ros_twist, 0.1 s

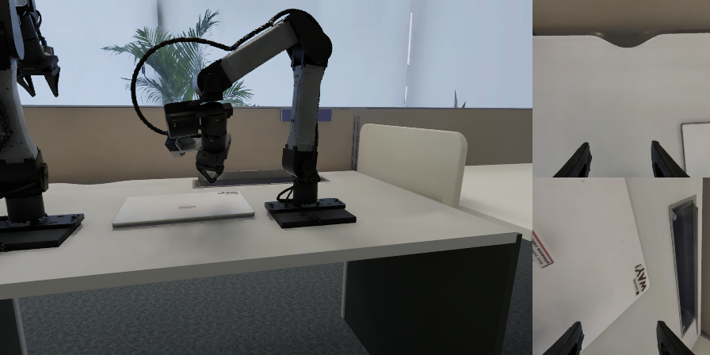R 74 -88 107, 62 -2 -78, 75 -27 60, 63. L 250 345 303, 49 -1 -87, -1 -100 0, 52. Camera -734 -39 252, 95 -22 -20, -22 -97 0

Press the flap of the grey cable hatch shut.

right_twist: {linear: {x: 0.180, y: -0.084, z: 0.014}, angular: {x: 0.47, y: 0.18, z: -0.73}}
right_gripper: {position: 0.063}
left_twist: {linear: {x: 0.000, y: 0.000, z: 0.000}, angular: {x: 0.00, y: 0.00, z: 0.00}}
left_gripper: {position: 0.052}
